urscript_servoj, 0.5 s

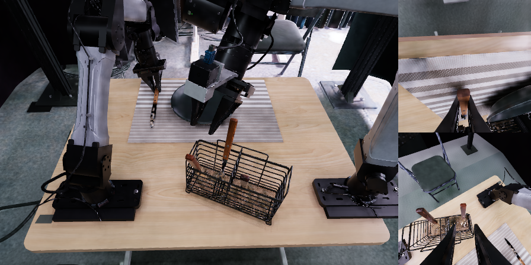R joints 72 99 98 -74 -38 -73, 13 65 242, -52 39 -76, 53 85 7, 34. L joints -9 134 107 -74 11 -7, 394 214 18, -22 -16 -96, -1 -99 16, 15. Camera -284 80 552, 67 -1 -75, -1 -100 1
servoj([1.2486, 1.7260, 1.7164, -1.2997, -0.6651, -1.2743]) # right
rq_move(165) # right
servoj([-0.1591, 2.3403, 1.8720, -1.2943, 0.1930, -0.1190]) # left
rq_move(214) # left

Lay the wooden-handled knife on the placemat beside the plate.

servoj([1.2552, 1.7497, 1.7262, -1.3132, -0.6704, -1.2753]) # right
rq_move(162) # right
servoj([-0.1586, 2.3505, 1.8758, -1.3097, 0.2017, -0.1207]) # left
rq_move(224) # left
